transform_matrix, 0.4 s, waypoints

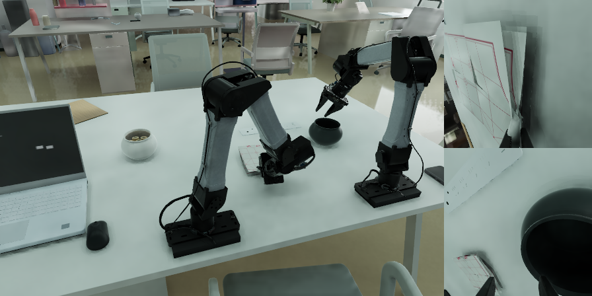R 355 -281 135, 22 41 -88, -44 -76 -47, 40. L 186 43 29, 76 -6 -65, -64 8 -76, 9. Camera -555 434 631, 81 -26 -53, -30 -95 1
right matrix: 0.867 -0.445 0.225 0.355 -0.498 -0.764 0.410 -0.281 -0.010 -0.467 -0.884 0.135; gripper: 0.040
left matrix: -0.096 -0.643 0.759 0.186 -0.995 0.078 -0.060 0.043 -0.020 -0.761 -0.648 0.029; gripper: 0.009

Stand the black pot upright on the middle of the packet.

right matrix: 0.867 -0.449 0.217 0.365 -0.498 -0.764 0.410 -0.268 -0.018 -0.464 -0.886 0.087; gripper: 0.041
left gripper: 0.000
